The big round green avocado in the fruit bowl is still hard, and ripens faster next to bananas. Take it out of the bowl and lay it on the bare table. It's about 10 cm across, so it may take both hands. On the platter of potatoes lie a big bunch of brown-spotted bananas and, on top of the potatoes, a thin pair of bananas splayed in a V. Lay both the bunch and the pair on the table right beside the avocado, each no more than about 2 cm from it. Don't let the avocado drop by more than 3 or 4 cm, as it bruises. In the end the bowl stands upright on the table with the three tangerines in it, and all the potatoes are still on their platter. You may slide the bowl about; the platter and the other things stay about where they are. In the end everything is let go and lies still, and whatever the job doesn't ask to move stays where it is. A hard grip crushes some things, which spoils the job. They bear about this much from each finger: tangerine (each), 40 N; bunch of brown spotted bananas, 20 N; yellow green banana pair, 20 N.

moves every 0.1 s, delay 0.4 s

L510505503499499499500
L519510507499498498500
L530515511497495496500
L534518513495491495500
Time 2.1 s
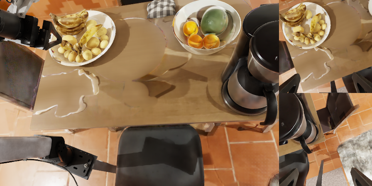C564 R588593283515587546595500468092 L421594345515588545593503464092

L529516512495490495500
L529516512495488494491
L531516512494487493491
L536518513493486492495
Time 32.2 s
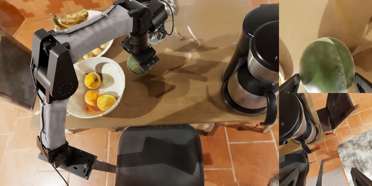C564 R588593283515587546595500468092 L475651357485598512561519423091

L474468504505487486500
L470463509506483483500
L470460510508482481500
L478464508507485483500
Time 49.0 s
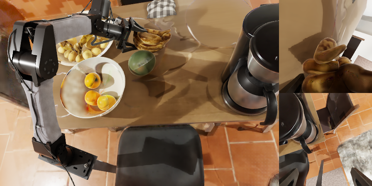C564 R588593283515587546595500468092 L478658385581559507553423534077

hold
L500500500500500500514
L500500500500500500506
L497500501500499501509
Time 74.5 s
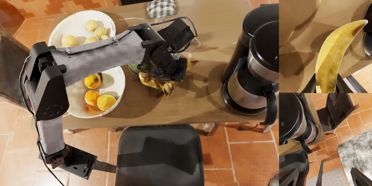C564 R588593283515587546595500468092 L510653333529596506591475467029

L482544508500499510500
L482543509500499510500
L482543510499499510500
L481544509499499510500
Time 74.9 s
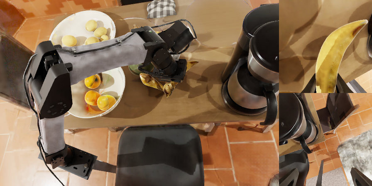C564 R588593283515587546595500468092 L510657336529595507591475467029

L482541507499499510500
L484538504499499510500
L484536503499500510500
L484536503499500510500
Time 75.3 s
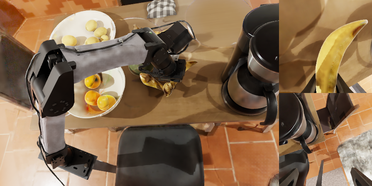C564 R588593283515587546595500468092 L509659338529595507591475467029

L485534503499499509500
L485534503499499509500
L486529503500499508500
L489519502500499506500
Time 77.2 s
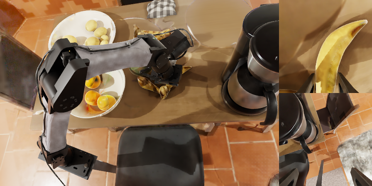C564 R588593283515587546595500468092 L505669339521598508593483467035

L499501498499500500511
L499500498499500500511
L497491497499500500506
L495482496
L489469495
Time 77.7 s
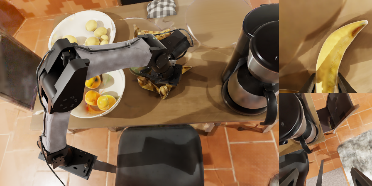C564 R588593283515587546595500468092 L505669339521598508593483467040

L487454497
L478440499503498495500
L468434499503496494500
L458437497503493495500
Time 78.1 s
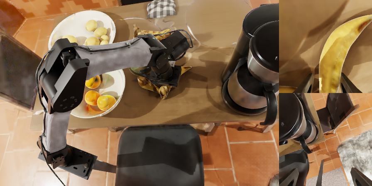C564 R588593283515587546595500468092 L502669337516599505594486468045

L454444495502491496500
L453451494501490497500
L452454495501489497500
L456459495501489497500
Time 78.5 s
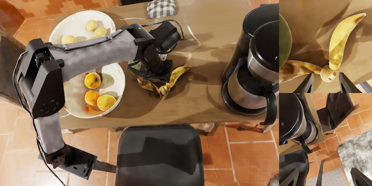C564 R588593283515587546595500468092 L493653337517598507595485471046

L461462495502491497500
L469469495502493497500
L474475496501495498500
L483483496501497498500
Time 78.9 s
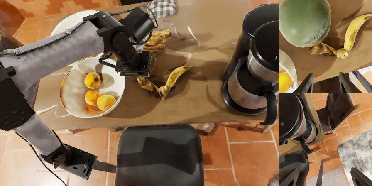C564 R588593283515587546595500468092 L477640336517598508597485481046

L491488497
L496491496
L496492496
L496492496
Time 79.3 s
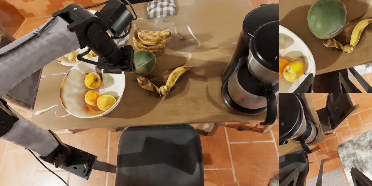C564 R588593283515587546595500468092 L468633335517598510598485487046

L496491497
L497491498
L498495498
L500499498
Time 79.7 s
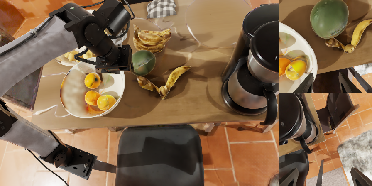C564 R588593283515587546595500468092 L468633335517598510598485488046

hold
hold
hold
hold
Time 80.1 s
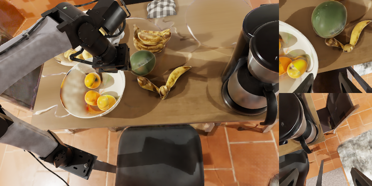C564 R588593283515587546595500468092 L467630335518598512598483487046

hold
hold
hold
hold
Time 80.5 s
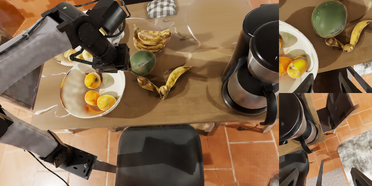C564 R588593283515587546595500468092 L467630335518598512598483488046

hold
hold
hold
hold
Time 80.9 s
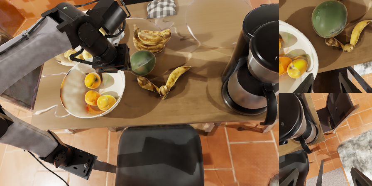C564 R588593283515587546595500468092 L467630335518598512598483488046

done
